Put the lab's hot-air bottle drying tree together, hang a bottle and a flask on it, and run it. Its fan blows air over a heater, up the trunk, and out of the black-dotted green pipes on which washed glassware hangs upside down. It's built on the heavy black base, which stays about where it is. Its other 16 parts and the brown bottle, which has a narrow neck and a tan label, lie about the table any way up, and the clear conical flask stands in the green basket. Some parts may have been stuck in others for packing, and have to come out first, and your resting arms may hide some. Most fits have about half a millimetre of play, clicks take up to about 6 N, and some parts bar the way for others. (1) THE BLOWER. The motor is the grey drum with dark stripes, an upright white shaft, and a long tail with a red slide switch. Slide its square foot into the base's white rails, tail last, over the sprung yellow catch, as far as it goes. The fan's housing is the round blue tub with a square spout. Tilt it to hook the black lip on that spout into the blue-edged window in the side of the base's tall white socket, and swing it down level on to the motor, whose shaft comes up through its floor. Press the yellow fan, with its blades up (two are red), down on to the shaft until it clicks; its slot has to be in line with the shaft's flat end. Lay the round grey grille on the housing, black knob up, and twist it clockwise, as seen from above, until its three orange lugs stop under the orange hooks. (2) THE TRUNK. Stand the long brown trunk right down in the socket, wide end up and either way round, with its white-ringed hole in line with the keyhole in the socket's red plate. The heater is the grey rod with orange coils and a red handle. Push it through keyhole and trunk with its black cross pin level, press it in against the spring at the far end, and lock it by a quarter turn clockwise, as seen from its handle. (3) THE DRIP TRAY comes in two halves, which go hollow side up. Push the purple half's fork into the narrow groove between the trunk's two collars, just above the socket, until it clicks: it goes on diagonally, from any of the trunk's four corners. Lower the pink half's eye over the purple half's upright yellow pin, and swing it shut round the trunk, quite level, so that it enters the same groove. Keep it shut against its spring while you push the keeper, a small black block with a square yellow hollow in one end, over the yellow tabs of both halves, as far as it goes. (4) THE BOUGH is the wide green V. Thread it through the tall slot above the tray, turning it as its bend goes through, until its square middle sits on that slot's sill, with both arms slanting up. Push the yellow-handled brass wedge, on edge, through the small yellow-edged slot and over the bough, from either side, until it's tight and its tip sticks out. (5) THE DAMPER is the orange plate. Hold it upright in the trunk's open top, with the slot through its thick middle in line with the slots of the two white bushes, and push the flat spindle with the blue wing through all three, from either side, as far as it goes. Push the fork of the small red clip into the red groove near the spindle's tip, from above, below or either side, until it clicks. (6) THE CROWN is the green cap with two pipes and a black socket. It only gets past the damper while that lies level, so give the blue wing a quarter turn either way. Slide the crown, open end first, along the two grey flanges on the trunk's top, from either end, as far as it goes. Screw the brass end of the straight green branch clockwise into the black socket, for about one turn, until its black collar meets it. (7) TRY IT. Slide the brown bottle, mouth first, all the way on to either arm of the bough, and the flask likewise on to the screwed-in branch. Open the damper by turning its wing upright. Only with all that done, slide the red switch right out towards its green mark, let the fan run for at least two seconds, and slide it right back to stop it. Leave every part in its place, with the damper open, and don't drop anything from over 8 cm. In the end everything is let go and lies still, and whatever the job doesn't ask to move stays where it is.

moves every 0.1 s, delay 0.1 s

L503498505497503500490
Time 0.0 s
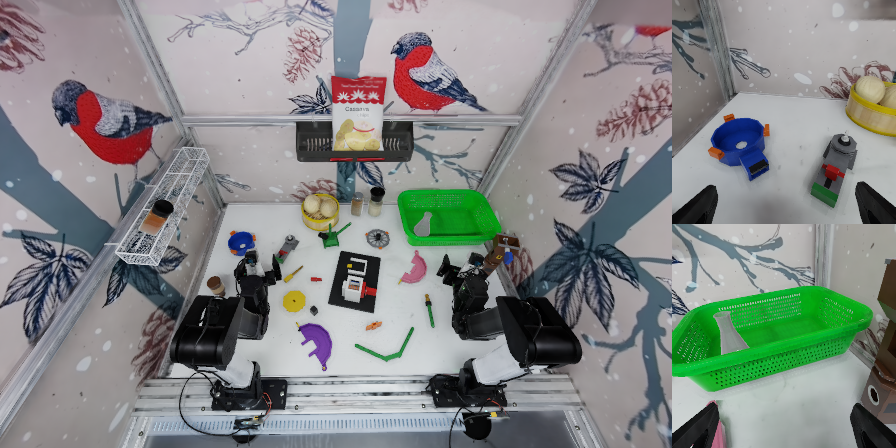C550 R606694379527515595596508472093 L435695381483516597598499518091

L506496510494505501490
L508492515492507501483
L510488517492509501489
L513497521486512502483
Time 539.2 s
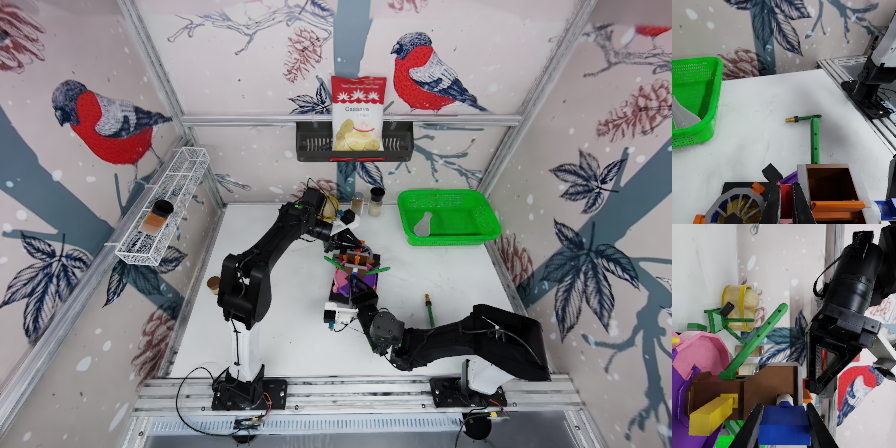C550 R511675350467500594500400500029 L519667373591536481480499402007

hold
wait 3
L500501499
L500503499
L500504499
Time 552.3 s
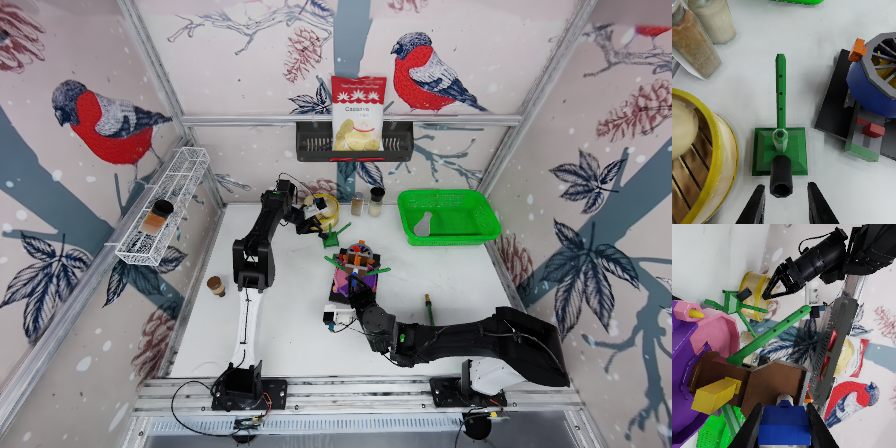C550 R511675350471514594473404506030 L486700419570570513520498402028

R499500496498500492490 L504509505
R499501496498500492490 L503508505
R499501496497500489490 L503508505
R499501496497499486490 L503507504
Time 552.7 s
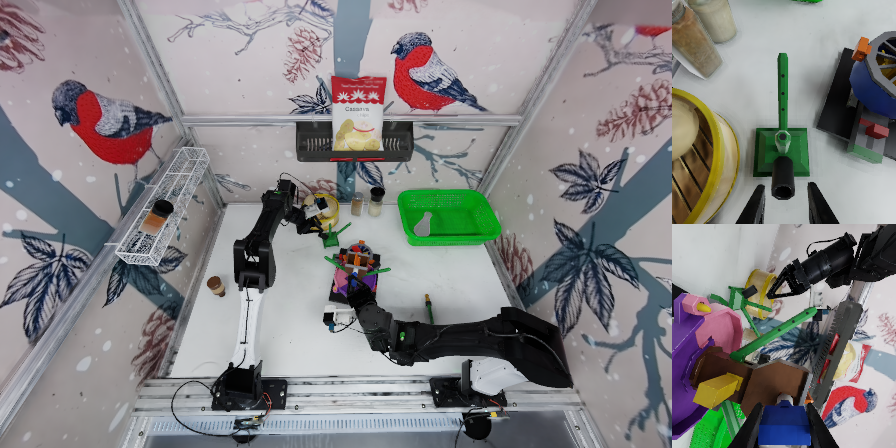C550 R511675350472518594467406508030 L486701419570571513520498402028

R499501496496499483490 L503506503
R500501496496499483490 L501502502
R500502496496499482490
R500502496496499482490
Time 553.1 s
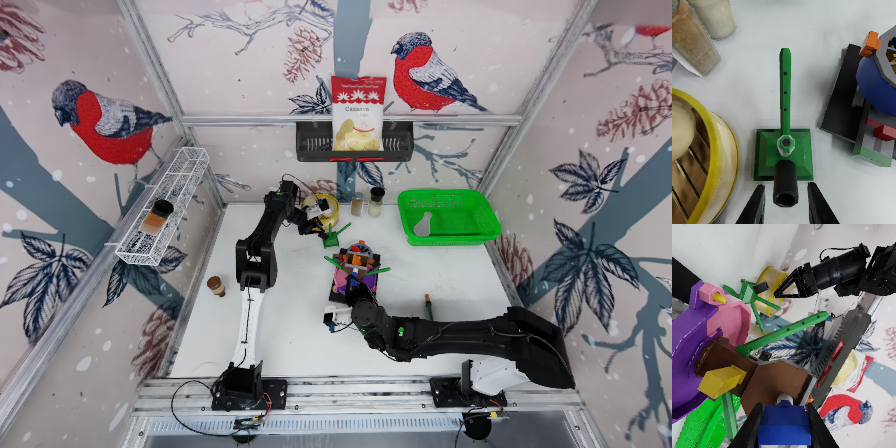C550 R511675350475526593452413511030 L487702420569571514521499402028

R500502495496499482490
R499502496496499482490
R499502496496500482490
R498502496496500482490
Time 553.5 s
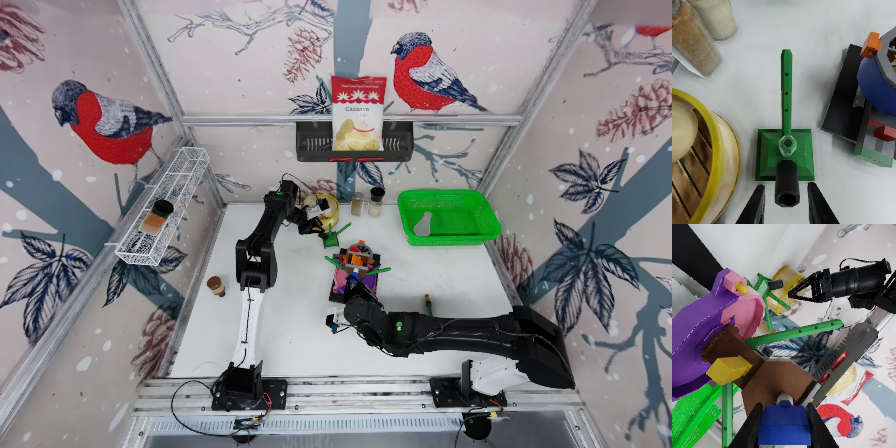C550 R512676350480534592436425515030 L487702420569571514521499402028

R498502496496500482490
R498502495497500483490
R498502495497500483490
R498502495497500483490
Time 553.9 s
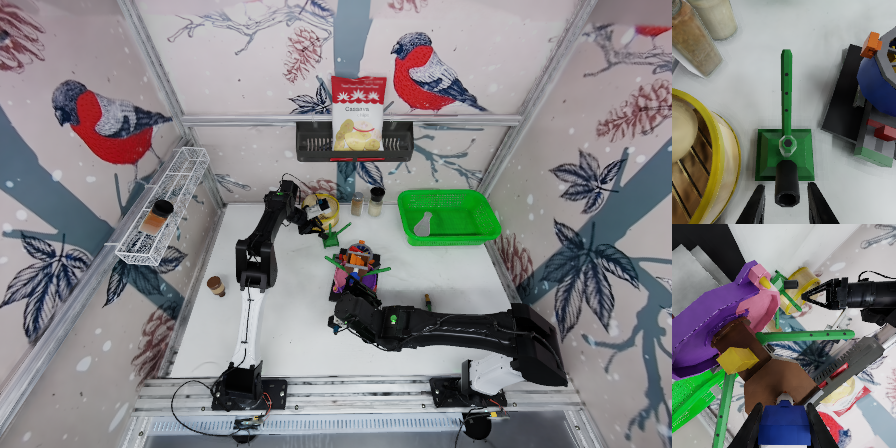C550 R512676350487541590424437517030 L487702420569571514521499402028

R498502495496500483490
R499502495496500482490
R499502495497500483490
R499502495497500483490
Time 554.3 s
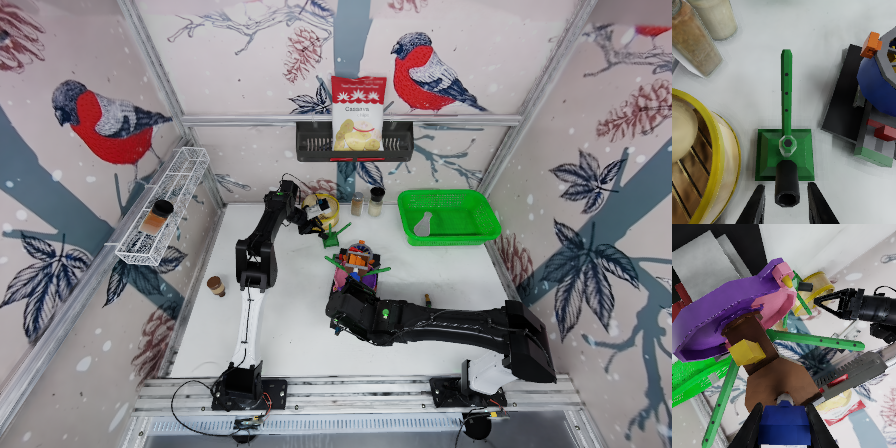C550 R512676350493546589416450519030 L487702420569571514521499402028

R499502495497500483490
R499502495497500482490
R500502495497501481490
R500502495497501481490
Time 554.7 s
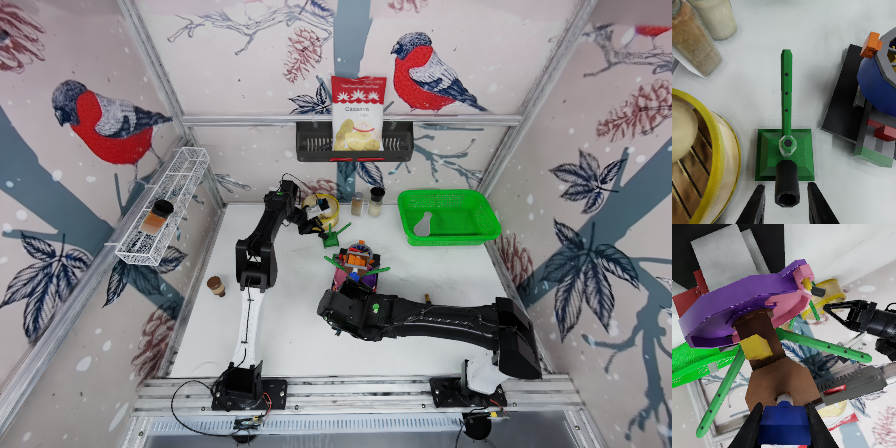C550 R512676350500550587409464521030 L487702420569571514521499402028

R501502495497500481490
R502502495498500481490
R502502495498500480490
R503502495498500479490
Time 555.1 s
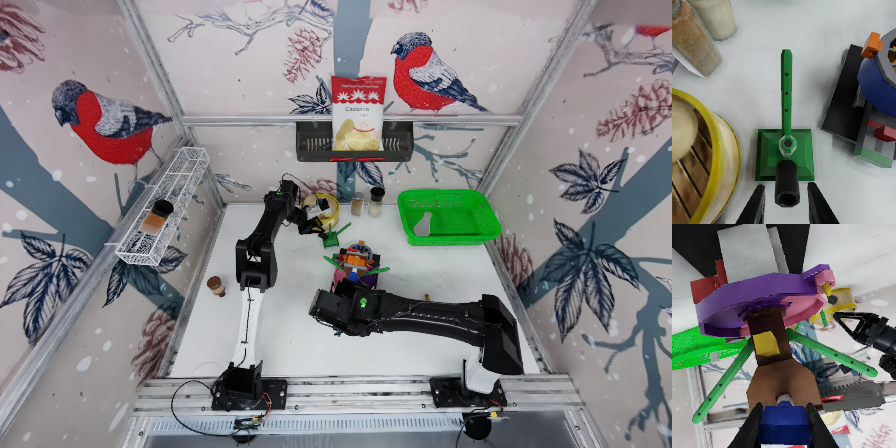C550 R511676350508553585405479522030 L487702420569571514521499402028

R503502495498500478490
R504502495498499478490
R505502495499499482490
R505502495500499486490
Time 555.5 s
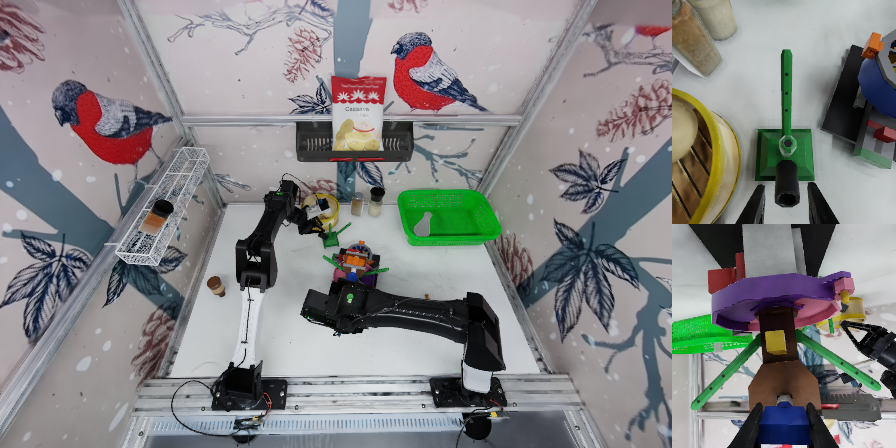C550 R511676350515554583403492523030 L487702420569571514521499402028

R505502495501499488490
R505502496501499489490
R505502496501499490490
R505502496501499490490
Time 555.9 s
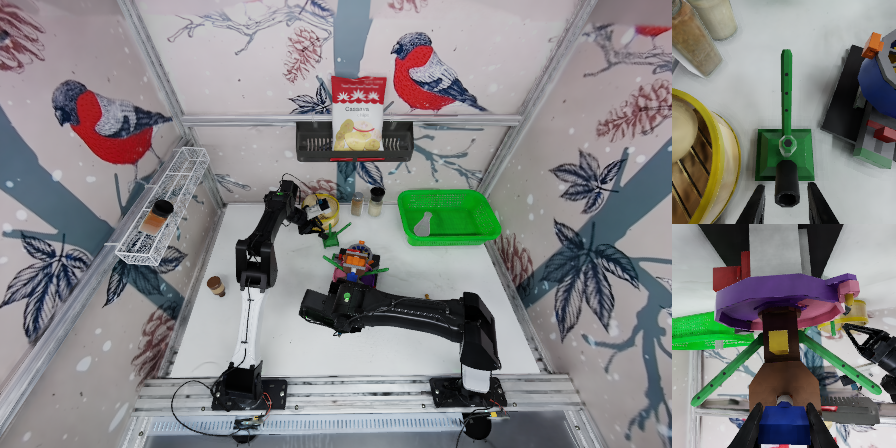C550 R511676350517554582403494523030 L487702420569571514521499402028

R505502496501499491490
R505502496501499492490
R505501496501499493490
R505501497501499494490
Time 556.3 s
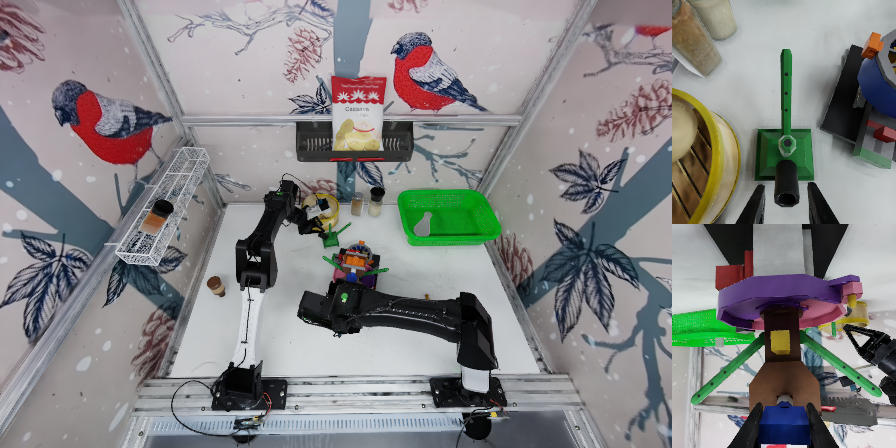C550 R511677350518553583403497523030 L487702420569571514521499402028

R505501498500499495490
R505500499500499496490
R505500499500499496490
R505500499500499496490
R505500499500499496490
R504500499500499496490
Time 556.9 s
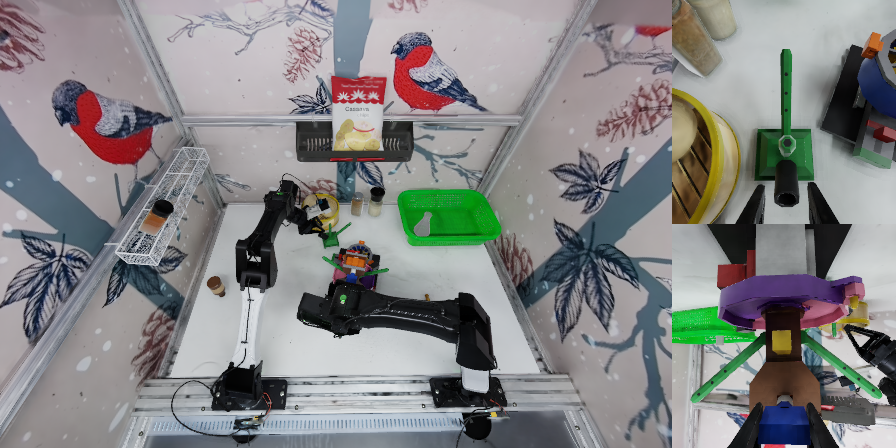C550 R511677349518553583403498523030 L487702420569571514521499402028

R504500499500500497490
R504500499
R503500499
R502501499
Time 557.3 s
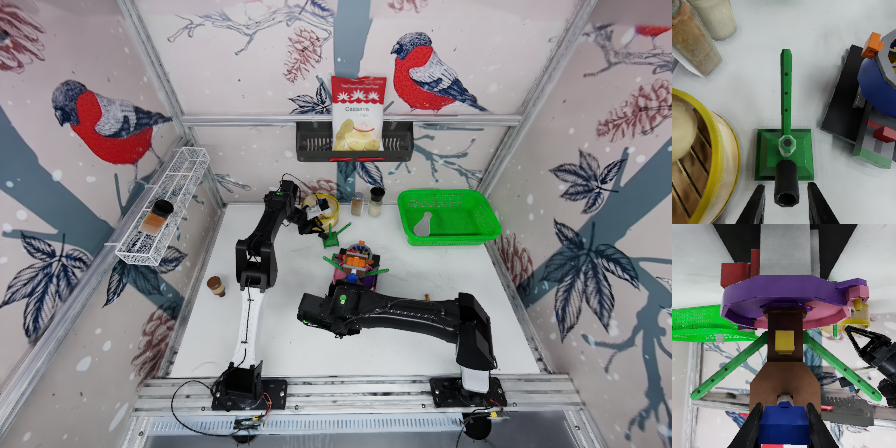C550 R511677349519553583402500522030 L487702420569571514521499402028

R502501500
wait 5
L507506501
L513511502
L515513503
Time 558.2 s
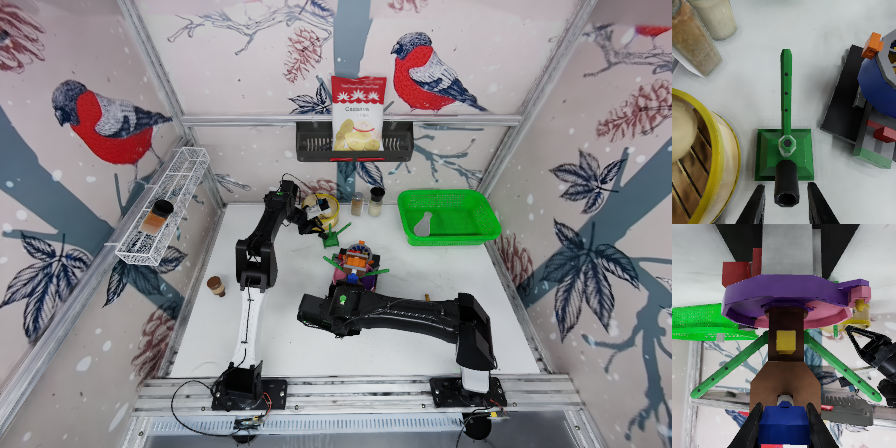C550 R511677349519552583402501522030 L489702420569571514520500402028

L516517502
L513519502
L510521503
L507520504498499501500
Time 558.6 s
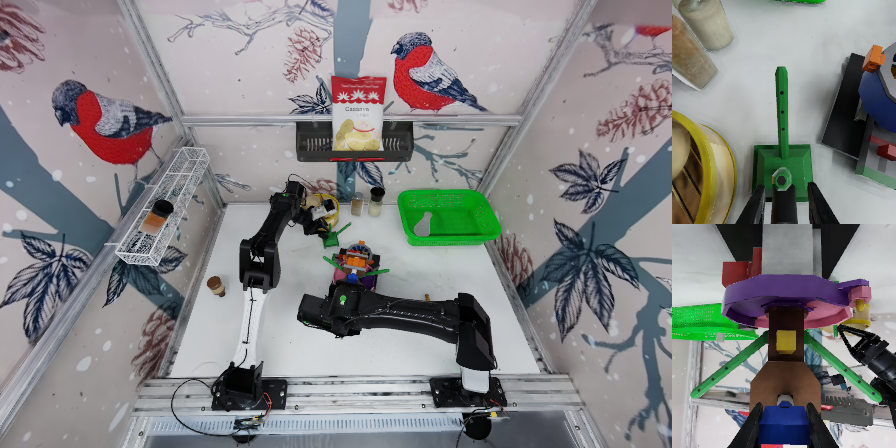C550 R511677349519552583402501522030 L493704420570570514519500402028

L506519503
L506517503
L506513504
L506512505
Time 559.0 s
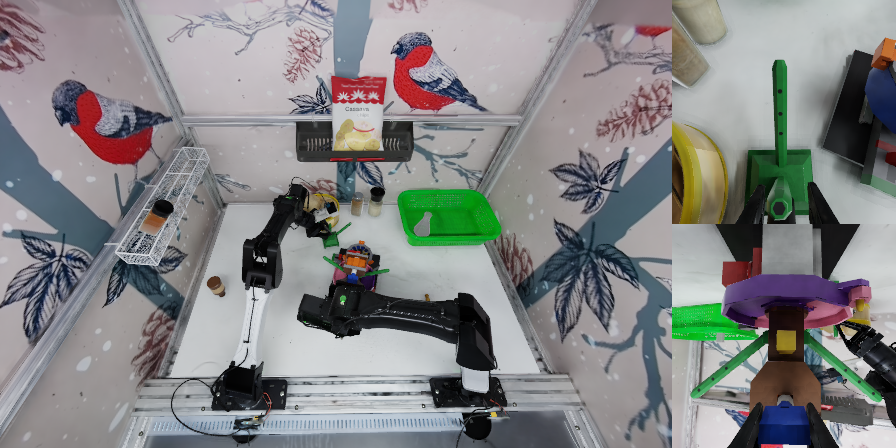C550 R511677349519552583402501522030 L495707420570570512519498402028

L504512504
L502511504
L501509503
L500508503
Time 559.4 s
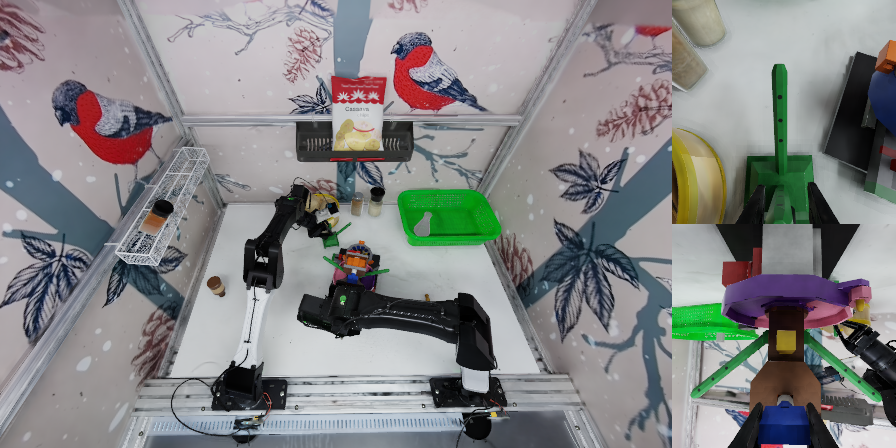C550 R511677349519552583402501522030 L496708420570570512519498402028

L500508503
L500508503
L500508502
L500507501
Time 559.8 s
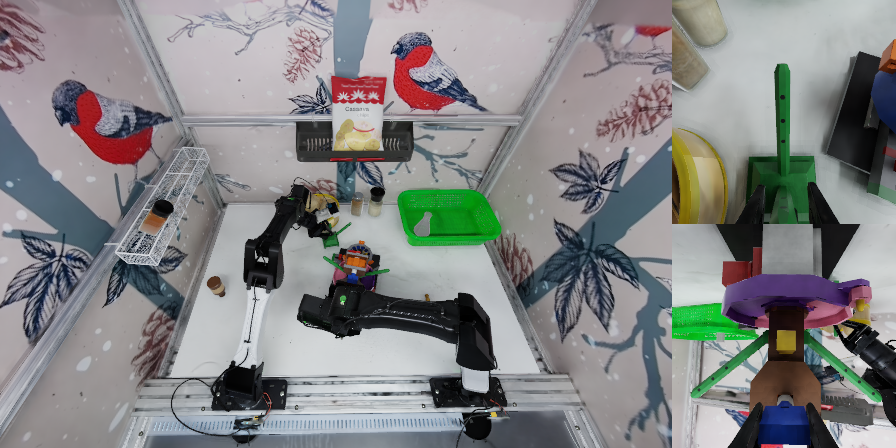C550 R511677349519552583402501522030 L496709421569571513520499402028

L500504501
L499502500
L499502499
L499502499
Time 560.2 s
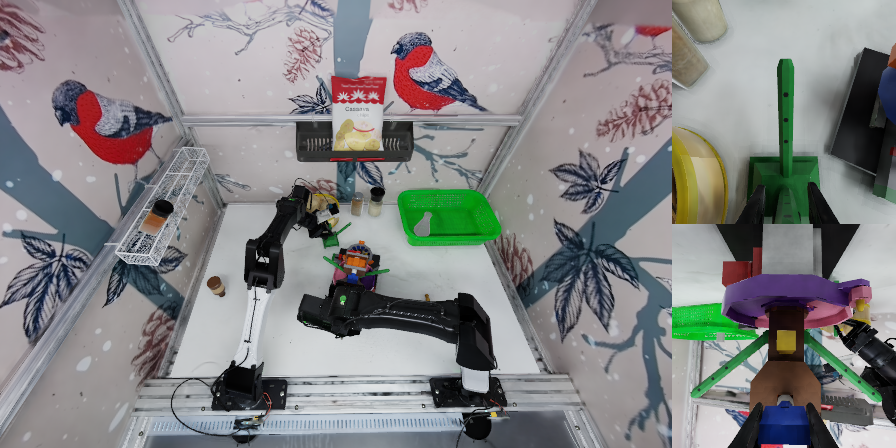C550 R511677349519552583402501522030 L496710421569571514520499402028

hold
hold
hold
hold
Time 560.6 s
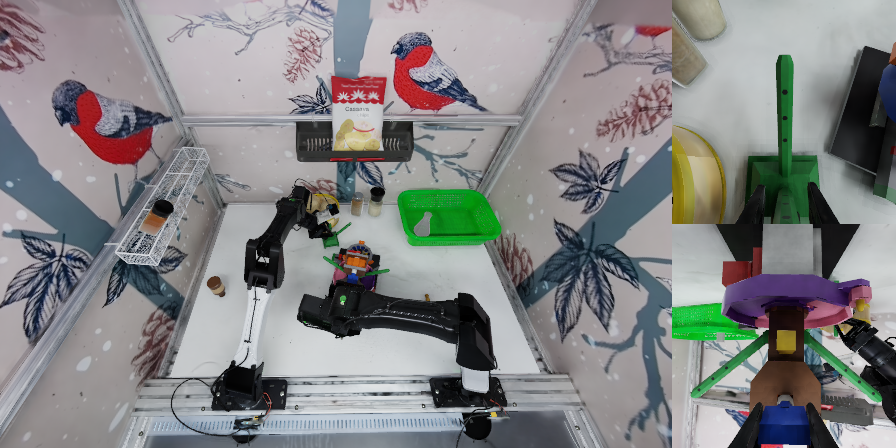C550 R511677349519552583402501522030 L496710421569571513520499402028

L500499500500500499473
L500499500500500499473
L500498500500500499490
L500499500500500500491
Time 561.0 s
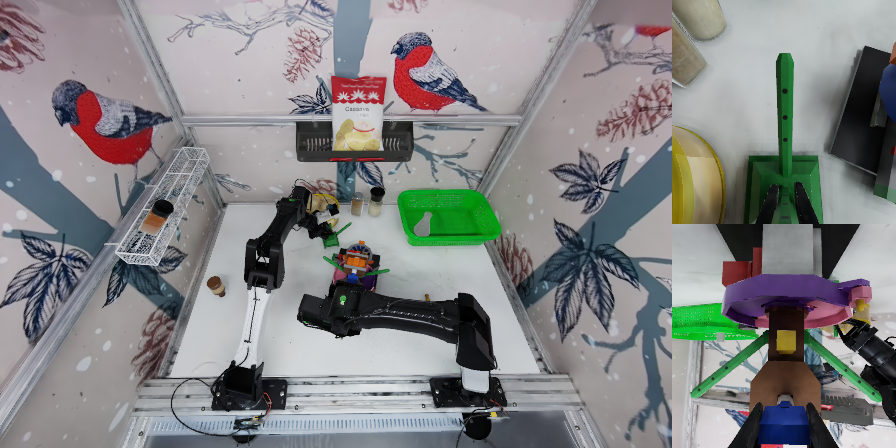C550 R511677349519552583402501522030 L496710421569571513520499402010

L500499500500500500491
L500499499500500500491
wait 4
L498486497
L496474494
L497463492
L498452490500499501491
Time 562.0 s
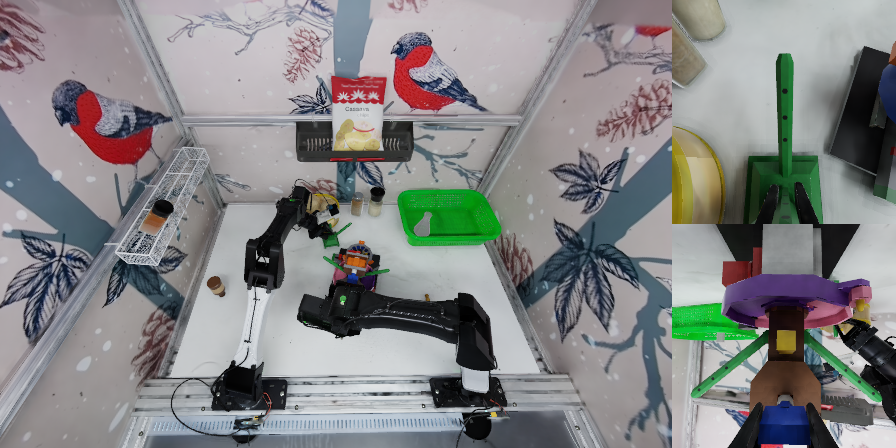C550 R511677349519552583402501522030 L496710419568572511520495402010

L503446489502496502491
L507444490504493504491
L509442489505490504491
L511443489506489504491
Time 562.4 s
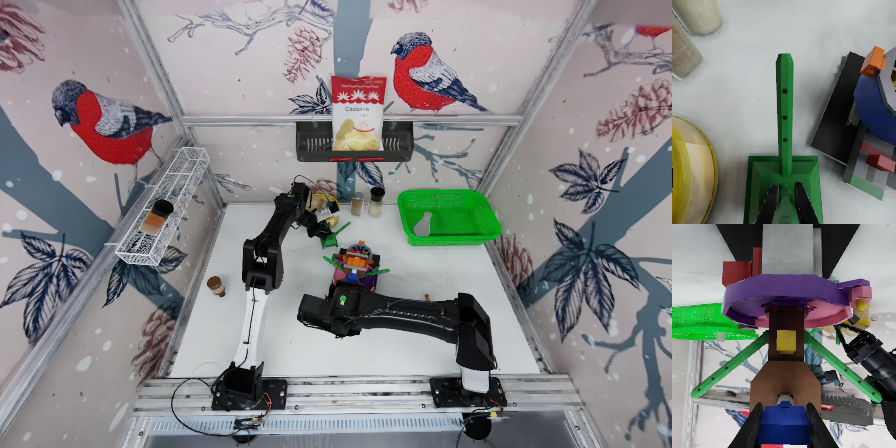C550 R511677349519552583402501522030 L496700415564576513527494404010

L509447491506488503491
L504448494507487502491
L499445495507485502491
L497442493508484501491
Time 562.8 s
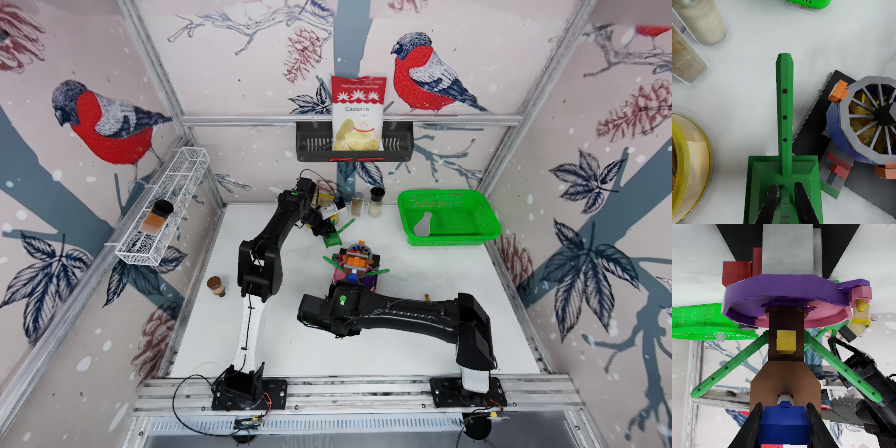C550 R511677349519552583402501522030 L498693410559579518536494407010

L495430487508480500491
L494421481509477499491
L492417477509475498491
L489418476509474497491
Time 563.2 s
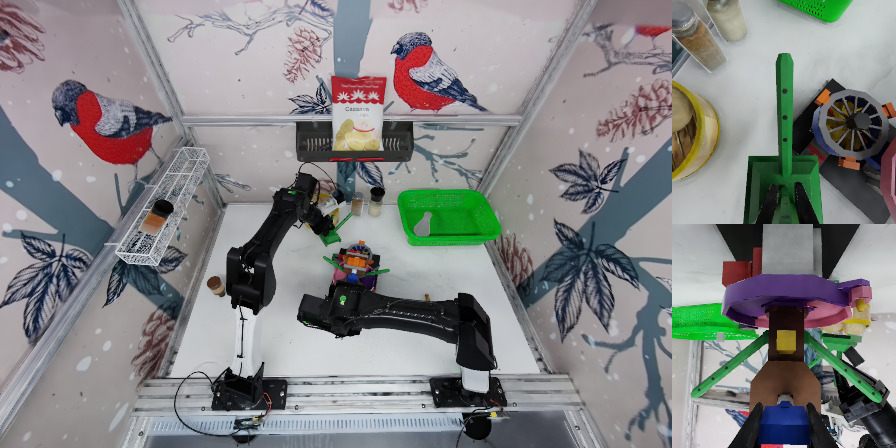C550 R511677349519552583402501522030 L496674402552579532556498417010

L486426474508473496491
L483434471506472496491
L482443466504471496491
L483446463504470495491
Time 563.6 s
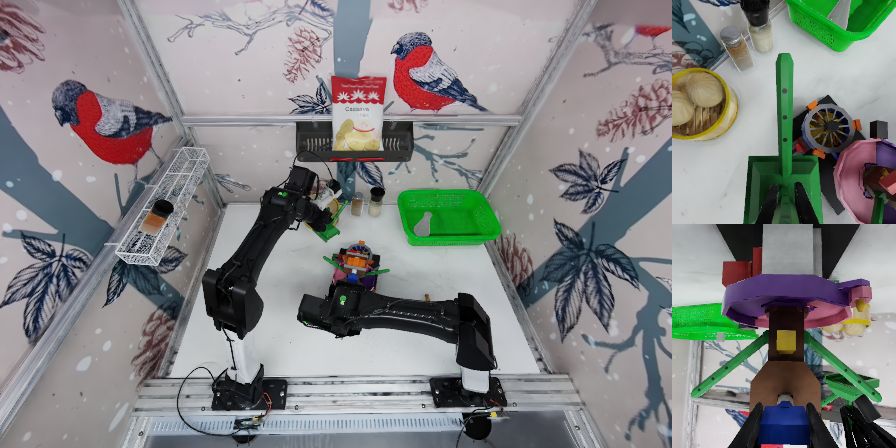C550 R511677349519552583402501522029 L493659393545577545572498431010

L485455461504469495491
L486461461505468496491
L490474464506467497491
L493484467507466498491
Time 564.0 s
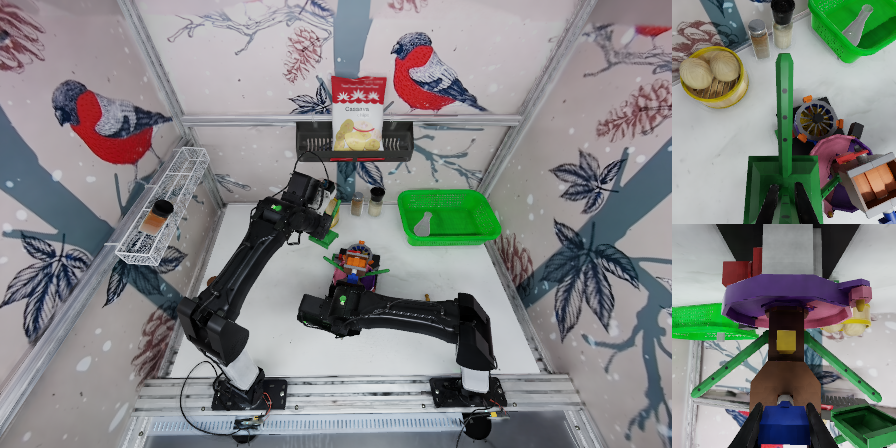C550 R511677349519552583402501522029 L493651376531577556589497454010

L492488481507473498491
L494491491509477498491
L495493497510480498491
L497493498511484498491
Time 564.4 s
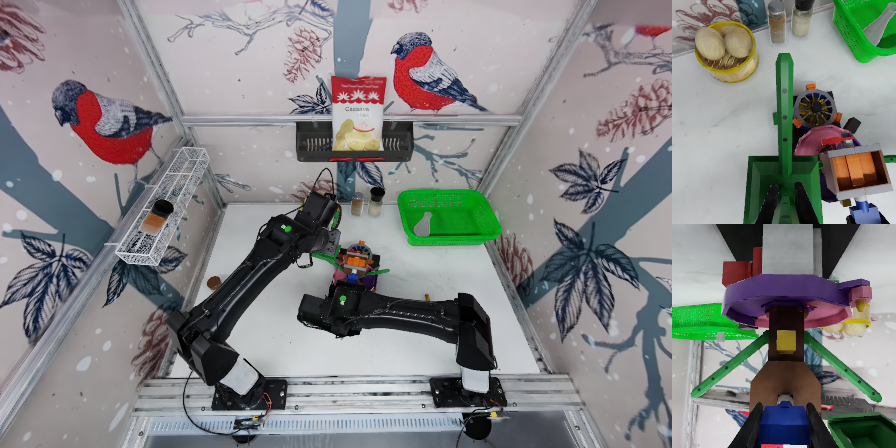C550 R511677349519552583402501522029 L493656370519578559595500470010

L501489501512489497491
L499485506512491496491
L499483509512493495491
L499479509511495495491
